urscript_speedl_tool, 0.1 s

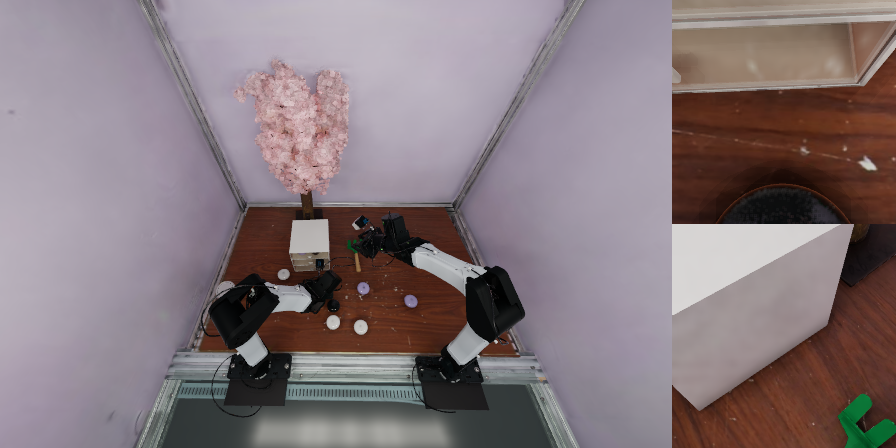R 78 701 501, -68 57 46, 56 0 83, 47. L -67 863 403, 0 76 64, 100 0 0, 52. Camera 876, -1 77 64, 100 1 0

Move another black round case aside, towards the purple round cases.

speedl(in_tool([0.000, 0.000, 0.000, 0.00, 0.00, 0.00]), a=5) # right
rq_move(120) # right
speedl(in_tool([0.000, 0.000, 0.000, 0.00, 0.00, 0.00]), a=5) # left
rq_move(143) # left
